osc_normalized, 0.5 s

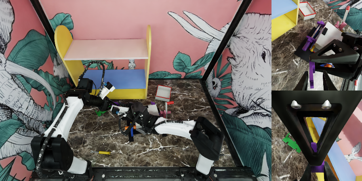R 328 132 217, 67 71 -22, 63 -37 68, 19. L 318 161 236, 23 -75 -62, -75 -54 37, 25. Camera -112 36 878, 64 0 -77, -1 -100 0

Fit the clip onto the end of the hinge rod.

[-0.001, 0.000, -0.002, 0.000, 0.000, 0.000, 0.99, -0.003, 0.001, -0.001, 0.000, 0.000, 0.000, 0.48]
